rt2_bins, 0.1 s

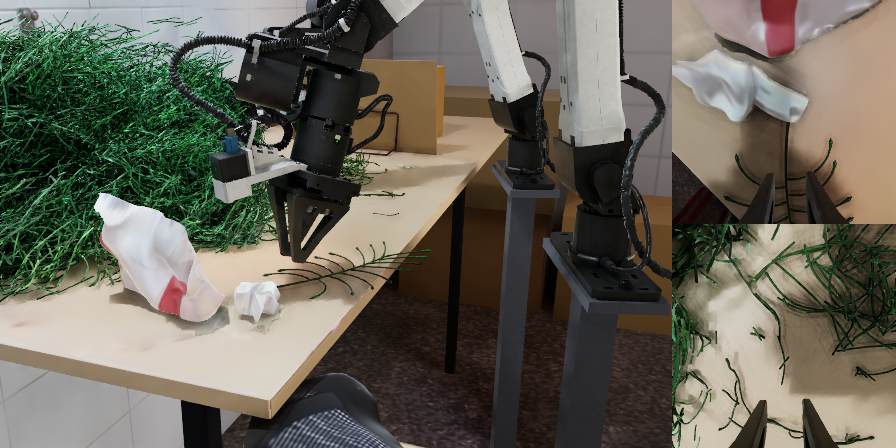R 356 -120 110, 9 -11 -99, -76 -65 0, 26. L 344 285 95, 24 17 -95, 58 -82 0, 22. Camera 247 984 337, 7 -95 -29, -100 -7 0

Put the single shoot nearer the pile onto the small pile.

0 128 128 123 128 128 127 184 128 128 128 128 128 128 197
